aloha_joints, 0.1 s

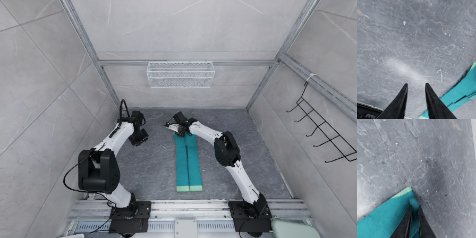R joints 39 144 122 -39 4 -37, 474 62 30, 42 24 -88, 89 -31 34, 12. L joints -4 97 75 -60 -1 -41, 337 290 111, 14 1 -99, 61 -79 8, 33. Camera -47 64 799, 64 0 -77, 0 -100 0
[-0.076, 1.695, 1.315, -1.053, -0.024, -0.713, 0.35, 0.689, 2.515, 2.132, -0.684, 0.075, -0.647, 0.13]

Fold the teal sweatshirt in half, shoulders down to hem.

[-0.076, 1.695, 1.316, -1.053, -0.024, -0.713, 0.36, 0.691, 2.511, 2.130, -0.715, 0.078, -0.639, 0.00]
